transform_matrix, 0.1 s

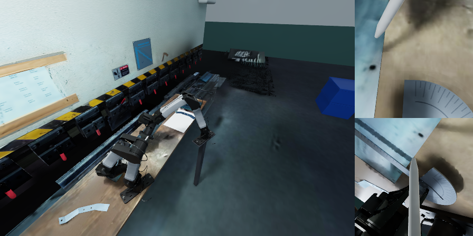R 186 159 104, -15 74 -65, -60 -59 -53, 8. L 150 256 33, 34 -72 -60, -90 -44 3, 15. Camera -451 401 844, 58 -53 -62, -67 -74 0
right matrix: 0.783 -0.604 -0.150 0.186 -0.315 -0.593 0.741 0.159 -0.537 -0.533 -0.654 0.104; gripper: 0.008
left matrix: 0.286 -0.895 0.341 0.150 -0.531 -0.444 -0.721 0.256 0.797 0.026 -0.603 0.033; gripper: 0.015

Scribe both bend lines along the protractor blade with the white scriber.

right matrix: 0.784 -0.601 -0.156 0.185 -0.308 -0.594 0.743 0.161 -0.539 -0.534 -0.651 0.107; gripper: 0.000
left matrix: 0.252 -0.890 0.381 0.158 -0.511 -0.456 -0.728 0.256 0.822 -0.011 -0.570 0.041; gripper: 0.000
